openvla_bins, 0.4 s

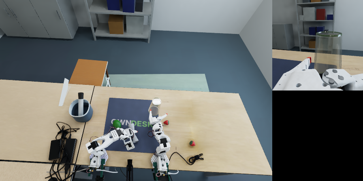R 117 138 955, -16 -81 56, 99 -11 11, 98. L -32 279 905, 35 31 88, -89 41 21, 47. Camera 971, 3 -55 -83

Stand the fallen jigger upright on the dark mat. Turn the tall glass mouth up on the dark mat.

128 104 142 133 127 128 207 139 135 150 127 126 129 101
